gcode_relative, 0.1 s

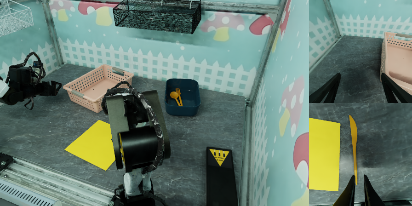R 187 -200 49, 20 -1 -98, 0 -100 1, 17. L 388 318 95, 93 12 -34, 14 -99 2, 91. Camera -298 -460 656, 76 28 -59, 35 -94 0

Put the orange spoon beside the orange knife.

T1 G91 G1 X8.0 Y-0.9 Z3.0 A0.2 B-0.4 C0.6 S16.4
